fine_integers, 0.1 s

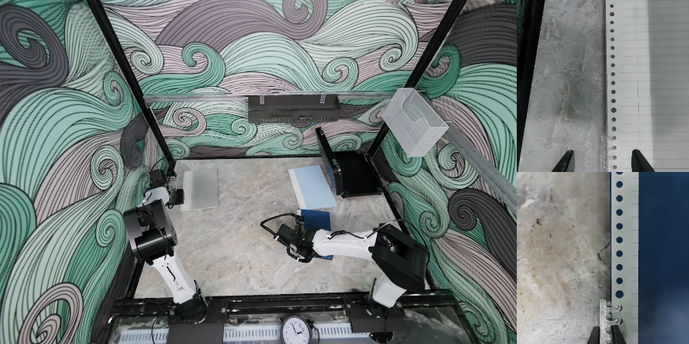R 226 -62 25, 41 -4 -91, -18 -98 -4, 7. L 444 470 60, 49 8 -87, 12 -99 -2, 40. Camera -103 95 889, 64 -1 -76, -2 -100 -1
22608,-6248,2452,-30577,2864,-6536,676,44406,46968,6028,-29829,-1672,-7965,4004

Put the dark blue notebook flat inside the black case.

22634,-6134,3724,-30170,2946,-6673,0,41895,46412,9616,-29984,-2016,-7235,3988
